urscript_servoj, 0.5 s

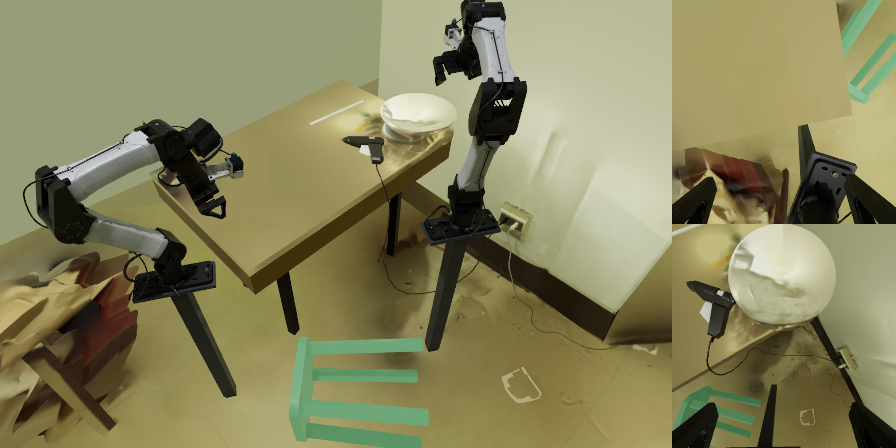R joints -13 76 98 -83 -5 -12, 278 -448 1004, 49 -1 -87, 1 -100 2, 95. L joints -57 54 55 -75 -1 17, 99 258 856, 16 -20 -97, -95 -30 -10, 95. Camera -777 97 1610, 69 -12 -72, -21 -98 -4
servoj([-0.2241, 1.3346, 1.7109, -1.4475, -0.0892, -0.2151]) # right
rq_move(0) # right
servoj([-0.9879, 0.9460, 0.9539, -1.3135, -0.0206, 0.2975]) # left
rq_move(0) # left

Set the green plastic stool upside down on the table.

servoj([-1.3648, 1.0371, 0.8214, -1.1146, -0.0223, 0.2889]) # left
